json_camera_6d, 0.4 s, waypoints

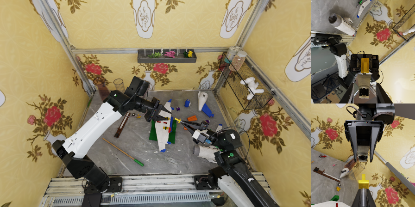R 134 93 586, -88 -45 16, 43 -89 -14, 8. L 51 54 577, 86 37 36, 43 -89 -12, 31. Camera 849, 0 -64 -77
{"right": {"position": [0.134, 0.093, 0.586], "rotation": [-0.207, 0.055, -0.977, 0.429, -0.892, -0.141], "gripper": 0.008}, "left": {"position": [0.051, 0.054, 0.577], "rotation": [-0.273, -0.258, 0.927, 0.435, -0.892, -0.121], "gripper": 0.031}}

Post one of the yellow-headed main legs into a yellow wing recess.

{"right": {"position": [0.134, 0.093, 0.586], "rotation": [-0.207, 0.054, -0.977, 0.429, -0.892, -0.140], "gripper": 0.000}, "left": {"position": [0.077, 0.064, 0.590], "rotation": [-0.269, -0.272, 0.924, 0.430, -0.892, -0.137], "gripper": 0.032}}
